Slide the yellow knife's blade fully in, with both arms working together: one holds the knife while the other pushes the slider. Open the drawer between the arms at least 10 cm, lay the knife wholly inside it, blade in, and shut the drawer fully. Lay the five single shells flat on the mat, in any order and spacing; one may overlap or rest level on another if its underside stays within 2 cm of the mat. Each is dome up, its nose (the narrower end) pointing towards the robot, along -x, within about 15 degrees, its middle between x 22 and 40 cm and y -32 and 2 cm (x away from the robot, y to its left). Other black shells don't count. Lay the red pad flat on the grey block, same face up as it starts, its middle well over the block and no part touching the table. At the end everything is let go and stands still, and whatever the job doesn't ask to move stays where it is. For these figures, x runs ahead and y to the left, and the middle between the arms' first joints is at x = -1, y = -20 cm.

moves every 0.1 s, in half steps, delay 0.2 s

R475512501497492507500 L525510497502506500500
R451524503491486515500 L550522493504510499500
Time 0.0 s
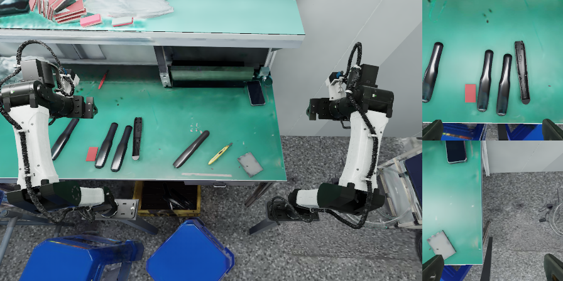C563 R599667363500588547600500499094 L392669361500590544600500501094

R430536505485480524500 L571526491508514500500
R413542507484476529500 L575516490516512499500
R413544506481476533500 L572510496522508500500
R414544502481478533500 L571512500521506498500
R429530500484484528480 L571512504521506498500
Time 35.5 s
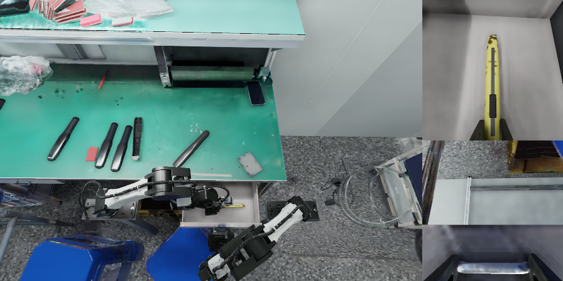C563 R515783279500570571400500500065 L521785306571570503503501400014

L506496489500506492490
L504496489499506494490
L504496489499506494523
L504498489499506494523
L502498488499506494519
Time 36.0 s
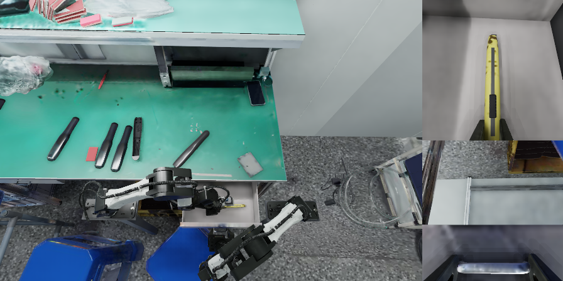C563 R515783279500570571400500500065 L522785306572569503502501400016

L500502490
L497502493
L496502497
L494484499
L494468501
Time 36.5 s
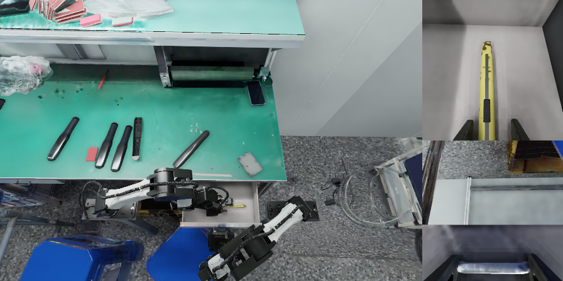C563 R515783279500570571400500500065 L524784304575567501500501400036

L494442501
L502410502
L511390504
L509392504
L496410501
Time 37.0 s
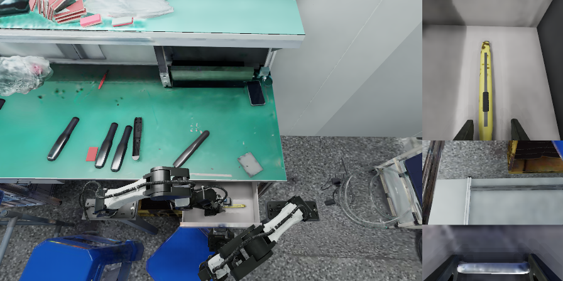C563 R515783279500570571400500500065 L522778304574567500499501400036

L484426499498498510500
L482430499498498512500
L484426501498498512500
L484448501498498510500
L482472500498498510500
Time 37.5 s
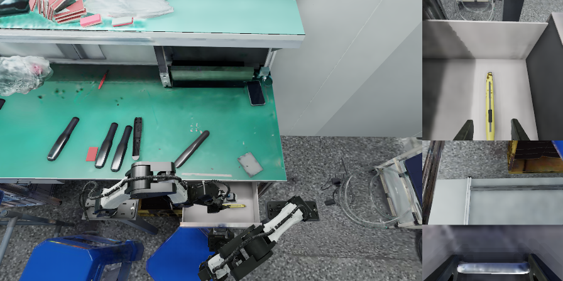C563 R515783279500570571400500500065 L525761304577564500499501400036

L478496500498498512500
L478502500498498512500
L482496500498498510500
L488492500499498506500
L496486501
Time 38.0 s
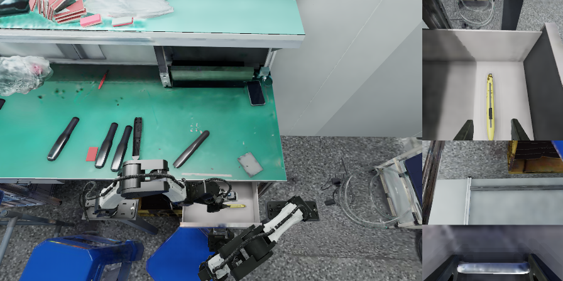C563 R515783279500570571400500500065 L524757304575566500499501400036

L500492502
hold
L498504502
hold
hold
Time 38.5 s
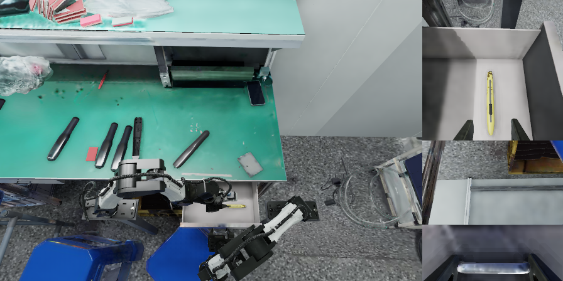C563 R515783279500570571400500500065 L523755304574567500499501400036

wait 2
L495474505
L491446506
L486420509
L490404510
L484414511
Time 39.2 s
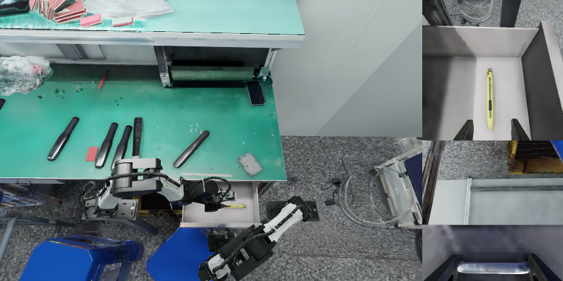C563 R515783279500570571400500500065 L522752304574568500499501400036

L475428513499500506500
L471436515498500508500
L473434513498502508500
R501500527 L471452533497492516500
R500500553 L471470555497484524500
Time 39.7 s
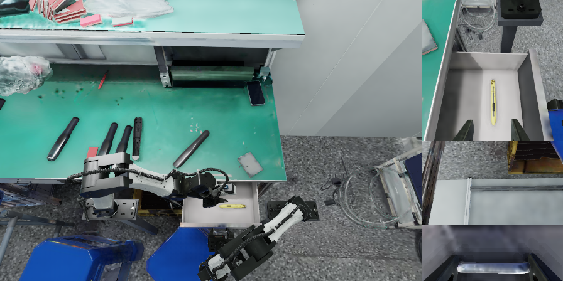C563 R515783279500570571400500500065 L519732305576565501501501400036

R501500578 L471482576496476530500
R500500604 L465488587497470534500
R500500626512498500490 L460488588495466534509
R500500635516498501490 L458486590495464536509
R500500635518498501490 L456488591493464535519
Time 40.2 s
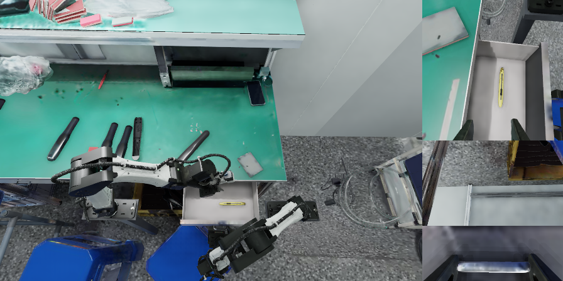C563 R515783283500576566400500500065 L514727315565575507511500401038

R499500630518498501490 L454494591491462537515
R500498626518496501490 L450508590488462538507
R500498626516496501490 L447524585486462542500
R500498624516498503490 L443534583481462543500
R501498622516498503490 L441536582479462543500
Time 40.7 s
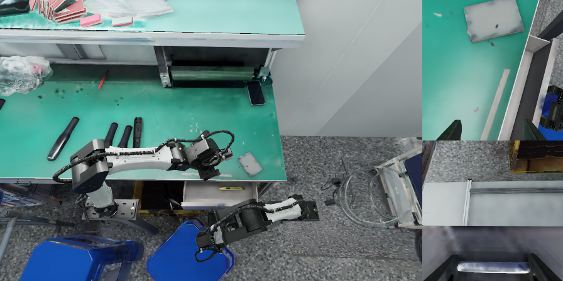C563 R515783302501575566400500501065 L509721333550585517533500406059

R502498616516496501490 L441532582477462542500
R503498613516496501490 L442532580478464541500
R504498596516498501490 L440534576476464540500
R503498580516498501490 L437538571474464540500
R503498556516498501490 L448534547479474533500
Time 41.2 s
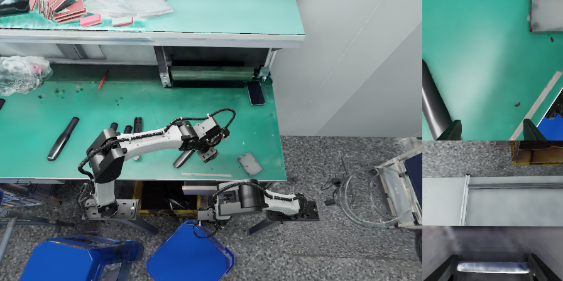C563 R515783320501575566400500501065 L502722350530594517553498415059

R505498548516498501490 L448534539480476531500
R505498546514498501490 L451532533478478528500
R505498546514498501490 L458532539479478526500
R505498540514498501490 L459532531483482523500
R505498536514498501490 L459532521481484523500
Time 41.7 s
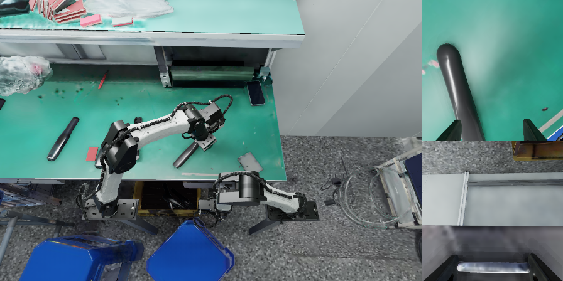C563 R515783328501575567400501501065 L497724363516598512567498426059

R506498534514498501490 L465528514482486521500
R506498534514498501490 L470528517484488519500
R506498532514498501490 L466530516484488519500
R506498532514498501490 L467530512484488519500
R506498530514498501490 L469530512484488517500
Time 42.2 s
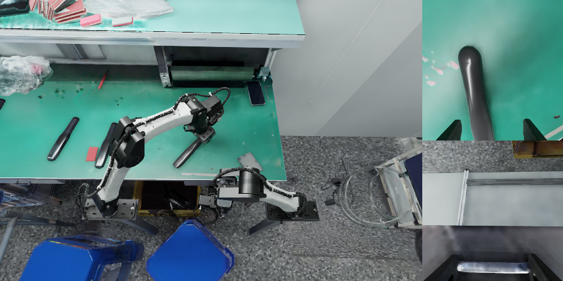C563 R515783331501575567400501501065 L494725368509599507572498431059

R506498530514498501490 L469530512484488517500
R506498532514498501490 L470530508485490515500
R506498532514498501490 L473528503487492516500
R506498530514498501490 L474528497487494514500
R506498530514498501490 L478526498489496512500
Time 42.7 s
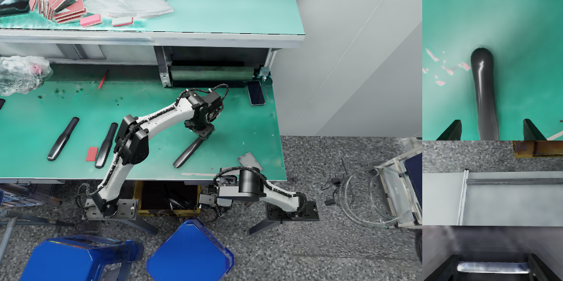C563 R515783331501575567400501501065 L493725371506600505575499434059

R506498530514498501490 L480526498489496512500
R506498530514498501490 L482526499489496512500
R506498532514498501490 L482524499492496511500
R506498530514498501490 L484516497495498507500
R506498530514498501490 L491504496
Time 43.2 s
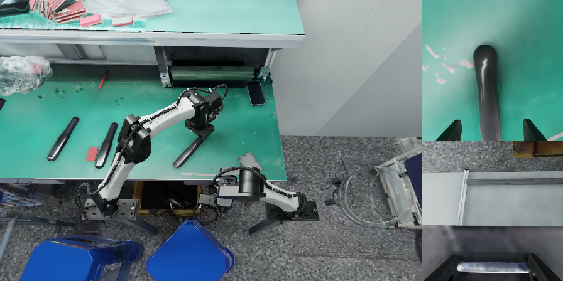C563 R515783331501575567400501501065 L491728371502600501576500435059

R504498529514498501490 L496500497
R504498529514498501490
R506498530514498501490
R504498531514498501490
R506498530514498501490
R506498522514498501518 L500528502500498500500
R506498513514498501518 L497558506500496500500
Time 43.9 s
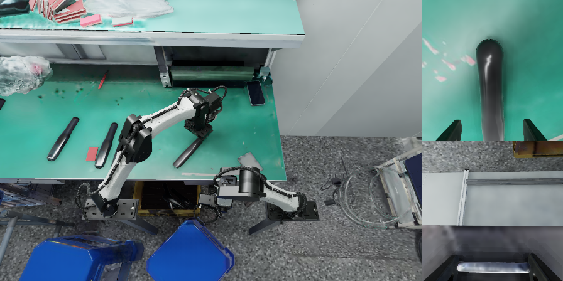C563 R515783331501575567400501501065 L490729370500600500577500436059

R508496514514500501515 L502566509
R521494518519502496500 L513560517505496493500
R523480498520502494500 L520544522508498491500
R525468478520502494500 L520538522508498491500
R526452460520502494500 L517528520507498493500
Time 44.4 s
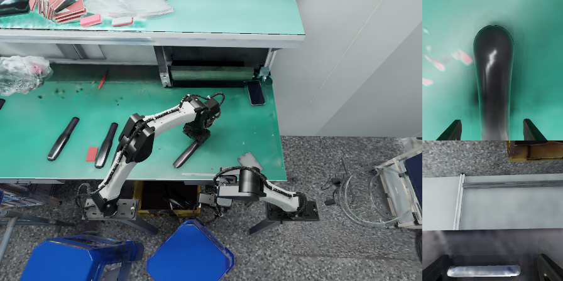C563 R513783330498576564400497499082 L487737368497600497578500437059

R530436453522504494500 L515520517505498495500
R548422473520514492500 L513516515505498495500
R565418490519520487500 L512514512505500495500
R576412509517524485495 L513512515505500495500
R584410518518524483495 L512512512505500495500
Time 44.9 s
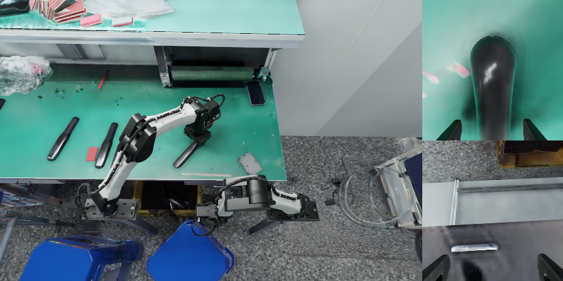C563 R510776318492578562400492497082 L488740369498600498578500437059

R589410525518524481495 L510510510
R595414527516522479500 L507508507
R599416527517520477500 L503506505
R601418528515520476500 L500504502
R603418528515520474494
